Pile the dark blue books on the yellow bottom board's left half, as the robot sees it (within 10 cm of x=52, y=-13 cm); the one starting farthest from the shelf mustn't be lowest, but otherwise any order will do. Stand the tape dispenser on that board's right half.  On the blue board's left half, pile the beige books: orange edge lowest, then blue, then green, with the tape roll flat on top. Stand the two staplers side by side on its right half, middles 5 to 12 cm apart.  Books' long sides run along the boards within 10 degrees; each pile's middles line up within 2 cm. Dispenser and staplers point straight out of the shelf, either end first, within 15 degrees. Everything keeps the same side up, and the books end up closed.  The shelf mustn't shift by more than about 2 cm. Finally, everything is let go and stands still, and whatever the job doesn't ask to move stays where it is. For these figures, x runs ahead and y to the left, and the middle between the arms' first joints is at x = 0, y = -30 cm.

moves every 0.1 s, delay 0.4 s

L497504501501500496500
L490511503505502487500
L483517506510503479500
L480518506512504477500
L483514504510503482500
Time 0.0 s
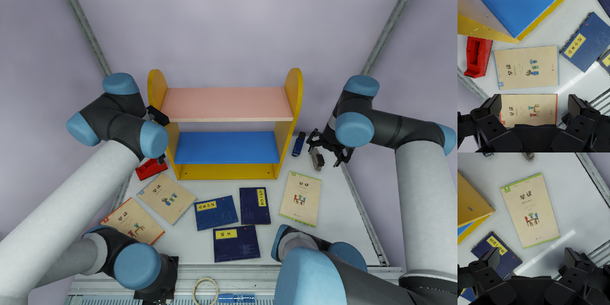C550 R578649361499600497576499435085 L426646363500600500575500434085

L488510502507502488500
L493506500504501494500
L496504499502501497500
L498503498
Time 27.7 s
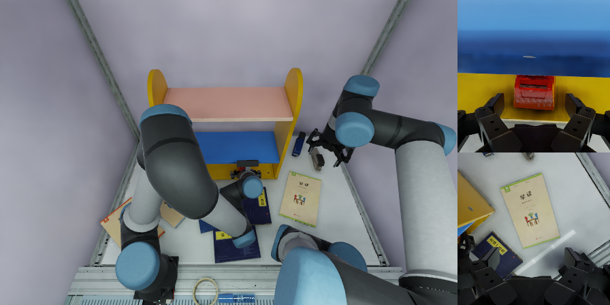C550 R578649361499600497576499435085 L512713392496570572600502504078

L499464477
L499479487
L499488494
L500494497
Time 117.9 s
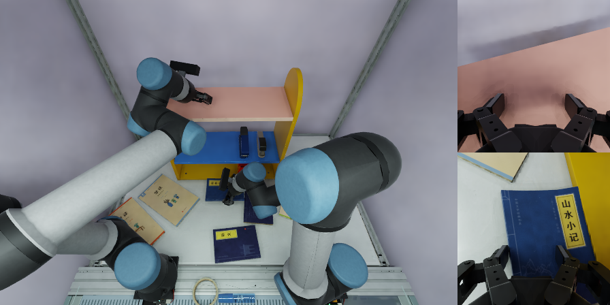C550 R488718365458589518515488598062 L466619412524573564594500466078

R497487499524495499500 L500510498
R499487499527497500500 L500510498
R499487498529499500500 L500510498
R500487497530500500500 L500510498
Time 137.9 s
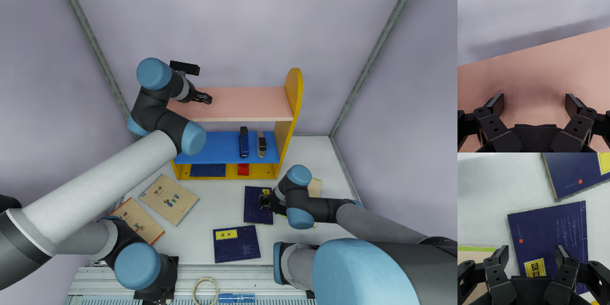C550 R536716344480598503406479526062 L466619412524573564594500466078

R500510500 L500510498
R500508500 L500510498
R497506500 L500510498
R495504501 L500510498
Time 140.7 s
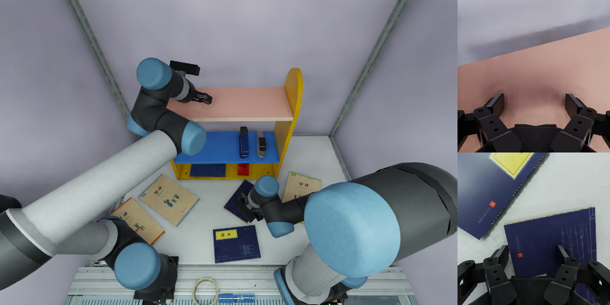C550 R512722345484598513434480572062 L466619412524573564594500466078

R478498510501517500500 L500510498
R478499510501517501500 L500510498
R478499511501516501500 L500510498
R479499512500516501500 L500510498
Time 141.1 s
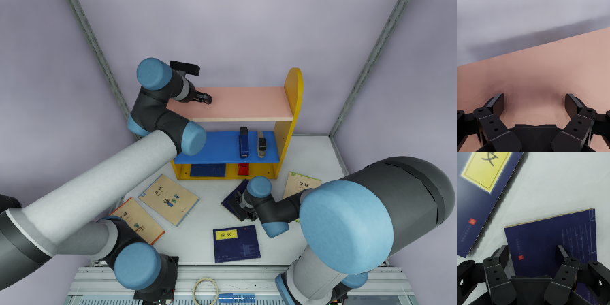C550 R507722346487598515445480581062 L466619412524573564594500466078

R479499513500516500500 L500510498
R479499513500516500500 L500510498
R480499513500517500500 L500510498
R480499514501517500500 L500510498
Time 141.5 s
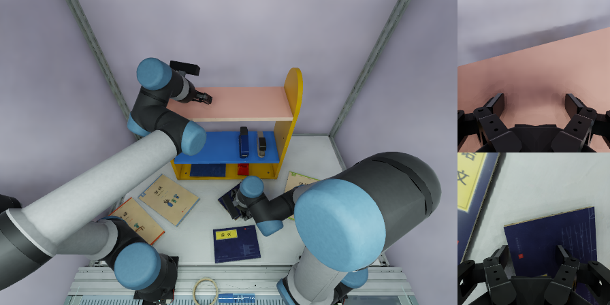C550 R503722348488598517456480588062 L466619412524573564594500466078

R481499514501517500500 L500510498
R482499514501516500500 L500510498
R486499512500512500500 L500510498
R486499511500512500500 L500510498
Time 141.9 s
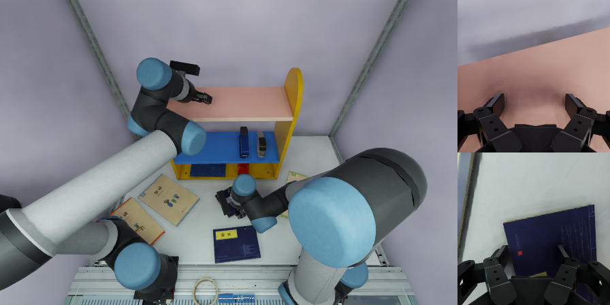C550 R498722351491598518469480593062 L466619412524573564594500466078

R487499511500511500500 L500510498
R488499511500510500500 L500510498
R489499511500510500500 L500510498
R490499511500510500500 L500510498
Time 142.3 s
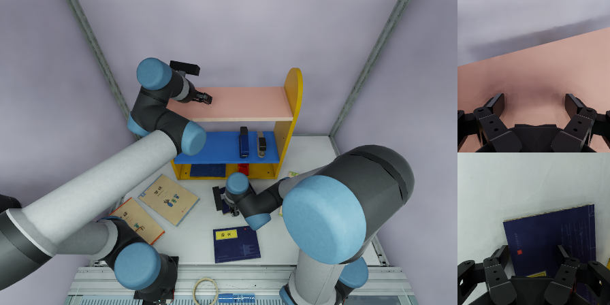C550 R494722354493598519481480596062 L466619412524573564594500466078

R490500510500509500500 L500510498
R491500509501508500500 L500510498
R491500508501507500500 L500510498
R492499508501507500500 L500510498
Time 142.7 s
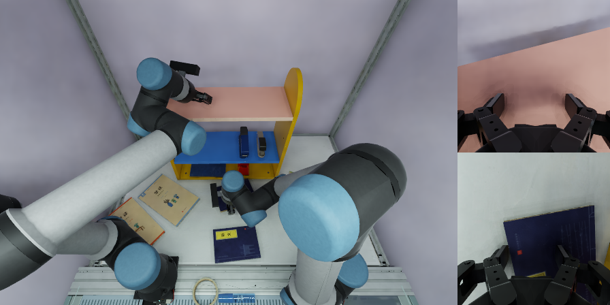C550 R492722356495598520489480597062 L466619412524573564594500466078

R493499508500506500500 L500510498
R493499507500506500500 L500510498
R494499507500505500500 L500510498
R494499506500504500500 L500510498
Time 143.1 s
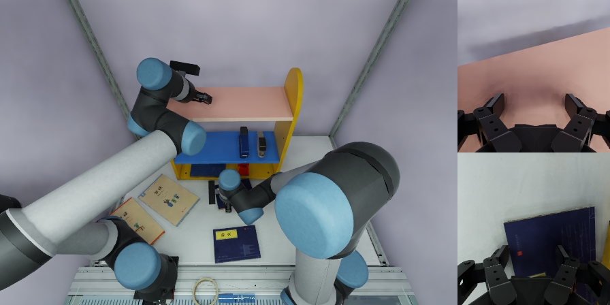C550 R490722358496598520496479598062 L466619412524573564594500466078

R495500505500503500500 L500510498
R495500505 L500510498
R496500505500502500500 L500510498
R496499505 L500510498
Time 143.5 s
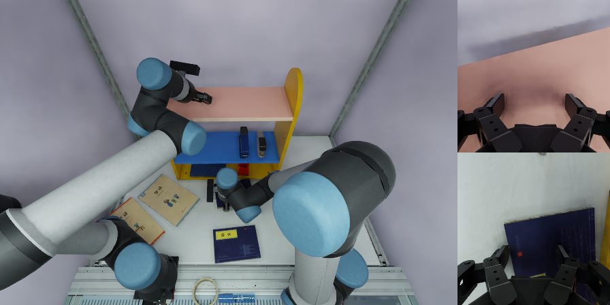C550 R489722359497598520500480598062 L466619412524573564594500466078

R496499505500502500500 L500510498
R496499505 L500510498
R495499505501502500500 L500510498
R495500505 L500510498
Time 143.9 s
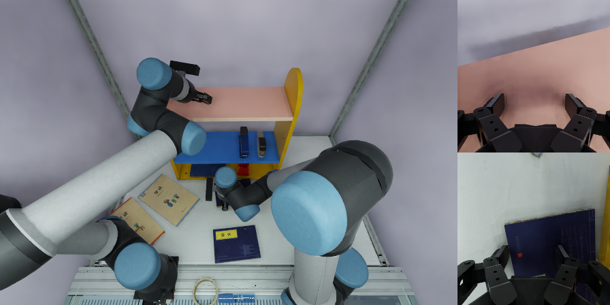C550 R488722360498598520502480598062 L466619412524573564594500466078

R495500505501502500500 L500510498
R496499505 L500510498
R496499505500502500500 L500510498
R496499505 L500510498
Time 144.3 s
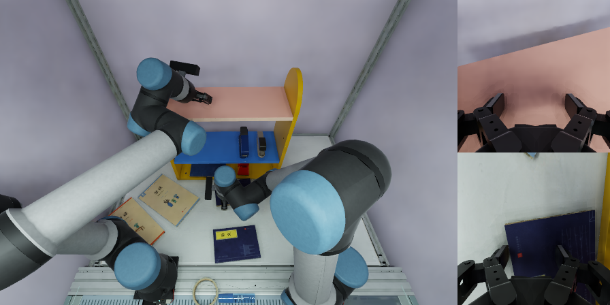C550 R488722361498598520503480598062 L466619412524573564594500466078

R496499504 L500510498
R497499503 L500510498
R497499502 L500510498
R498499502 L500510498
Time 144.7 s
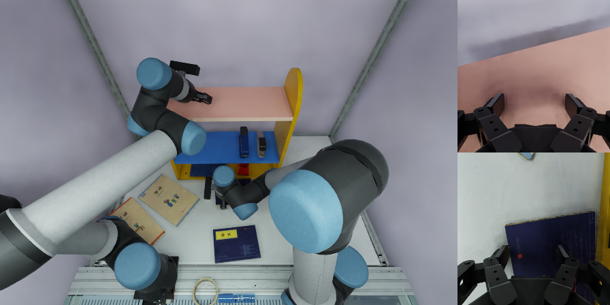C550 R487722361498598521505480598062 L466619412524573564594500466078

R498500502 L500510498
R498500502 L500510498
L500510498
L500510498
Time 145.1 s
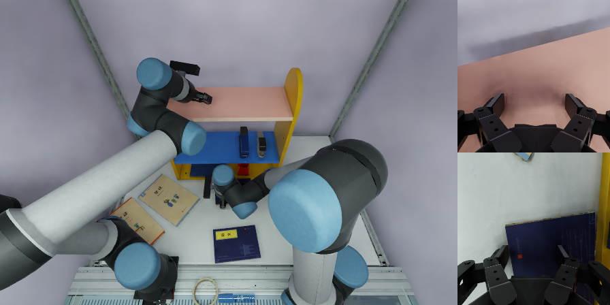C550 R487722362499598520506480598062 L466619412524573564594500466078

L500510498
L500510498
L500510498
R502500500500506501500 L500510498
R503501501500510501500 L500510498
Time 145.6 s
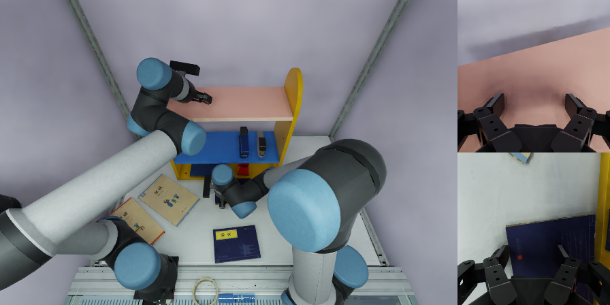C550 R486722362499598520506480598062 L466619412524573564594500466078

R503501501500511501500 L500510498
R504501501500513502500 L500510498
R504501502500513502500 L500510498
R504501502500513502500 L500510498
R504501502500511501500 L500510498
R503501502500507501500 L500510498
R502501503500504500500 L500510498
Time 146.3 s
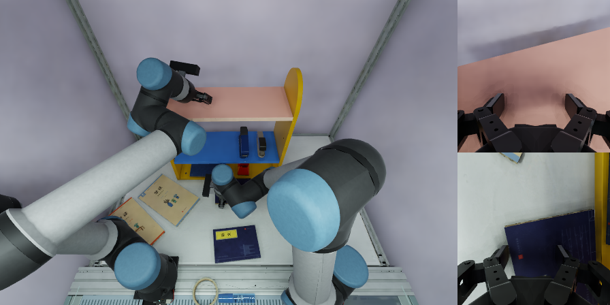C550 R487722363499598521515480597062 L466619412524573564594500466078

R502501503 L500510498
R501501504 L500510498
R501501505 L500510498
R501500505 L500510498
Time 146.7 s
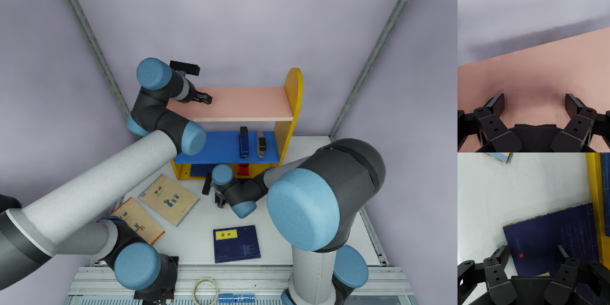C550 R487722363500598521523480595062 L466619412524573564594500466078

R501500504 L500510498
R501499504 L500510498
R501499505 L500510498
R501499505 L500510498
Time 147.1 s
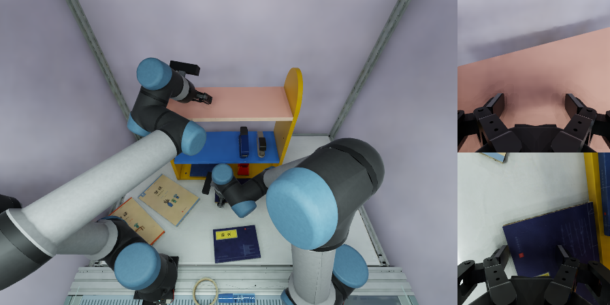C550 R487722364500598521524480595062 L466619412524573564594500466078

R501499505 L500510498
R501499504 L500510498
R501499504 L500510498
R501499504 L500510498
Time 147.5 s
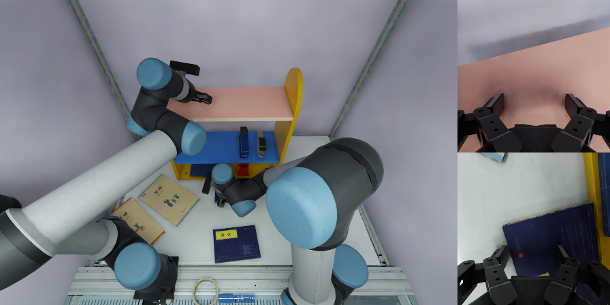C550 R487722364500598520524480595062 L466619412524573564594500466078

R501499504 L500510498
R501499504 L500510498
R501499505 L500510498
R501499505 L500510498
R501498504 L500510498
R501497504 L500510498
R502497504 L500510498
R502497504 L500510498
R502497505 L500510498
R501497505 L500510498
R501497504 L500510498
R501497504 L500510498
R501497504 L500510498
R501497504 L500510498
R501498505 L500510498
R501499506 L500510498
R501498506 L500510498
R501496506 L500510498
R501494506 L500510498
R501492506 L500510498
R502491506501500506500 L500510498
R502490506501499511500 L500510498
R501491506501498516500 L500510498
R501491507502497520500 L500510498
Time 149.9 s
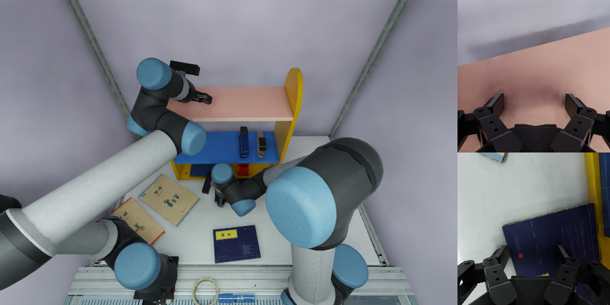C550 R487722364500598520523481595062 L466619412524573564594500466078

R501491507502497523500 L500510498
R501491507502496524500 L500510498
R500491507503494524500 L500510498
R499490507504492524500 L500510498
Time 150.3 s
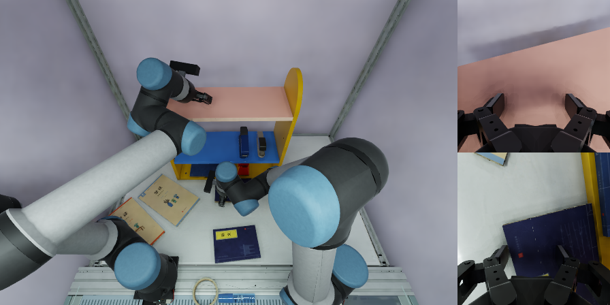C550 R487721364492598519524484596062 L466619412524573564594500466078

R497490507505489523500 L500510498
R494490507506486521500 L500510498
R492490506508483515500 L500510498
R490489505510481508500 L500510498
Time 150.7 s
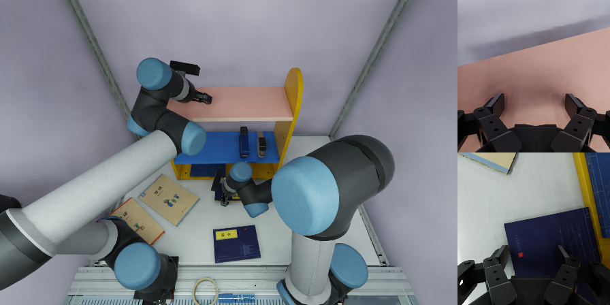C550 R487721364472594518522488597062 L466619412524573564594500466078

R492488505514483503500 L500510498
R494488504517486500500 L500510498
R496487503522491500500 L500510498
R498486502525495500500 L500510498
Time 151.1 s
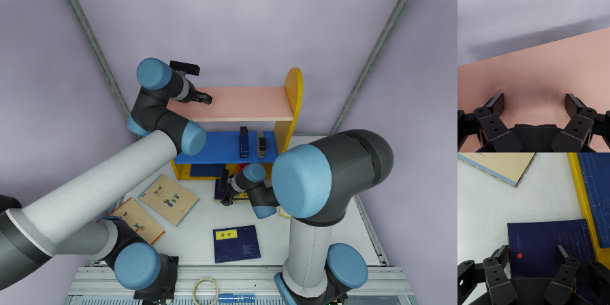C550 R486719365456588517512487598062 L466619412524573564594500466078

R499486501528498500500 L500510498
R500485500529499500500 L500510498
R501485500530500500500 L500510498
R501485499531500501500 L500510498
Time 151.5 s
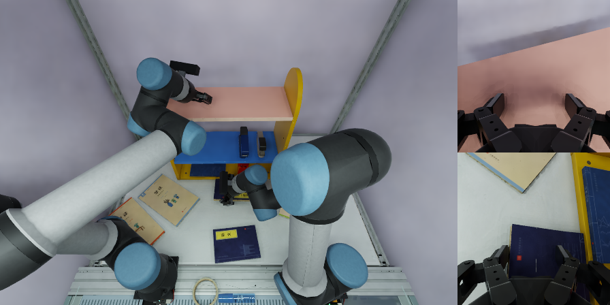C550 R484717365454585524501474596062 L466619412524573564594500466078

R501485498531500501500 L500510498
R501484498531500501500 L500510498
R501484497531500501500 L500510498
R501485496530500500500 L500510498
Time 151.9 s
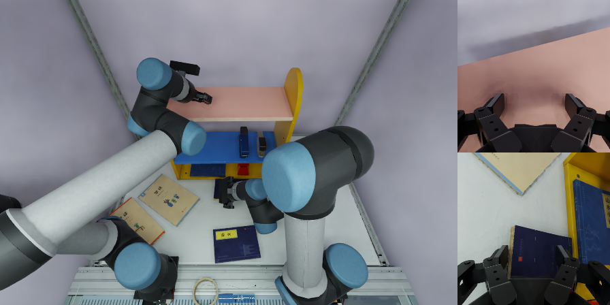C550 R484715364453578542500452588062 L466619412524573564594500466078

R502486496529500500500 L500510498
R502487496527500500500 L500510498
R502489498525500500500 L500510498
R501491500524500500500 L500510498
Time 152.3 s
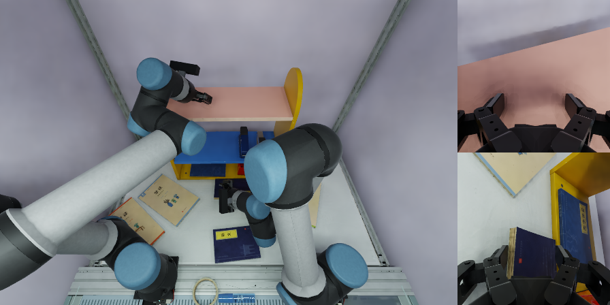C550 R484711364453564561500431573062 L466619412524573564594500466078

R503494502517500500500 L500510498
R504497503511501500500 L500510498
R506499503505501501500 L500510498
R506501504 L500510498
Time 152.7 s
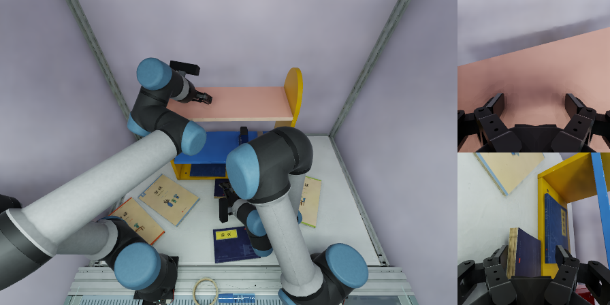C550 R484709363453550573500417556062 L466619412524573564594500466078

R506501504 L500510498
R506502504 L500510498
R506502503499500500500 L500510498
R506501502 L500510498
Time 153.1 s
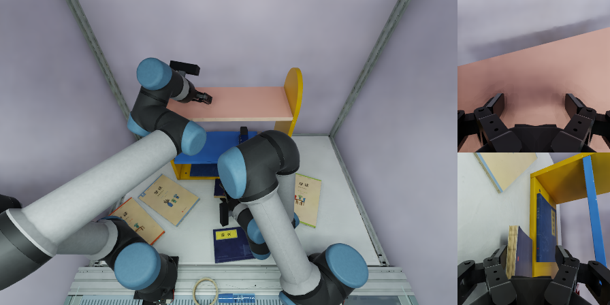C550 R485708364453543577500413548062 L466619412524573564594500466078

R505501502 L500510498
R505501502 L500510498
R505501502 L500510498
R505501501 L500510498
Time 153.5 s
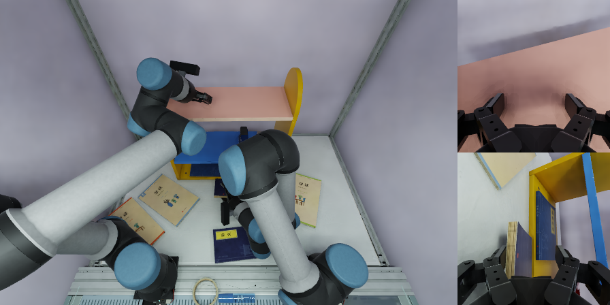C550 R486709365453543577501413549062 L466619412524573564594500466078

R505501501499500500500 L500510498
R504502500499500500487 L500510498
R503503499499500500487 L500510498
R502503499499500500487 L500510498
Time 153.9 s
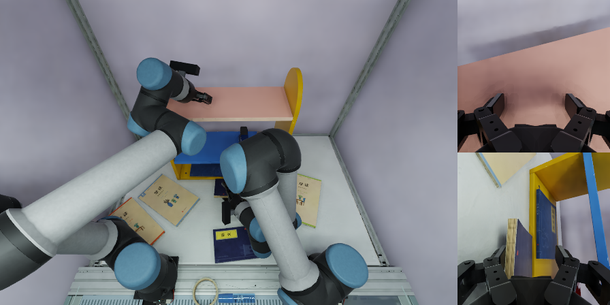C550 R487709366453543577501413549062 L466619412524573564594500466078

R502504499 L500510498
R502503499500500500495 L500510498
R502502498 L500510498
R502501498 L500510498
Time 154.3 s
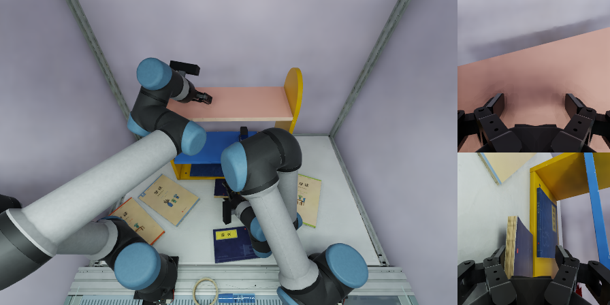C550 R487710366453544577501413550055 L466619412524573564594500466078

R501500498500500500460 L500510498
R501499499500500500460 L500510498
R501499499500500500460 L500510498
L500510498
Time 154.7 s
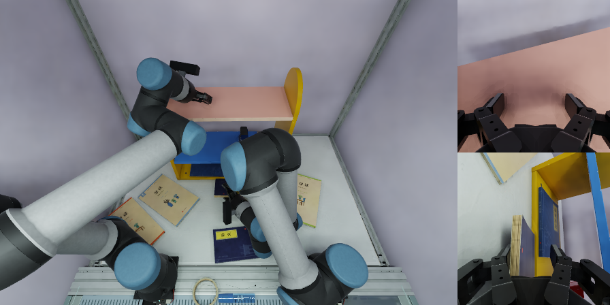C550 R487710366453544577501413550049 L466619412524573564594500466078

R501499499500500500460 L500510498
R501499499500500500472 L500510498
R501499499500500500485 L500510498
R501499499500500500487 L500510498
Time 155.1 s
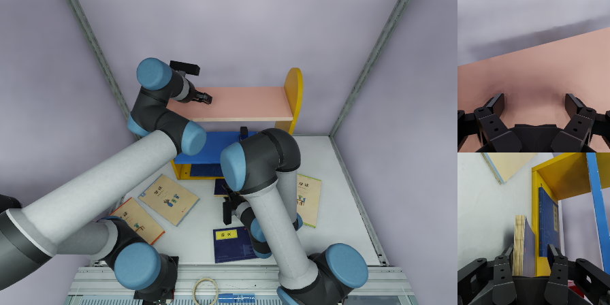C550 R487710366453544577501413550028 L466619412524573564594500466078

R500499500500500500487 L500510498
R500499500500500500487 L500510498
L500510498
L500510498
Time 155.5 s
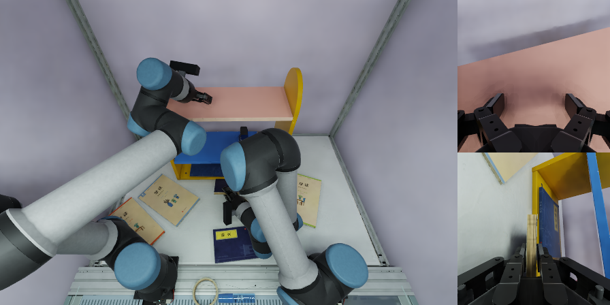C550 R488710365453544577501413550013 L466619412524573564594500466078

L500510498
L500510498
L500510498
L500510498
L500510498
L500510498
L500510498
L500510498
L500510498
L500510498
R500496497 L500510498
R500493493 L500510498
R495486489 L500510498
R490481486 L500510498
R477473485 L500510498
R465466484 L500510498
R469471488 L500510498
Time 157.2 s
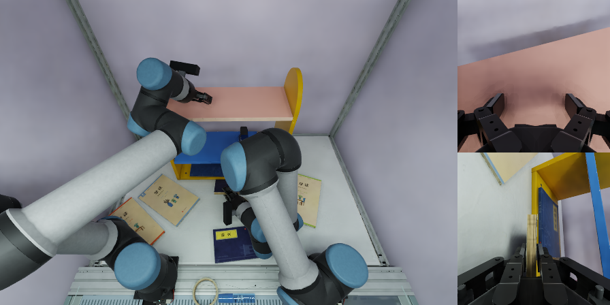C550 R488709365453544577500413550013 L466619412524573564594500466078

R476478491 L500510498
R485486495 L500510498
R492492497 L500510498
R496496499 L500510498
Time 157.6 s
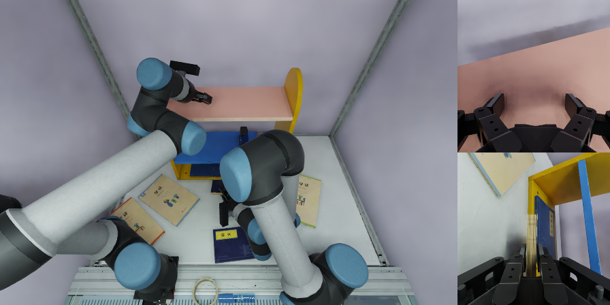C550 R482703361453544577500414550013 L466619412524573564594500466078

R498498500 L500510498
L500510498
L500510498
L500510498
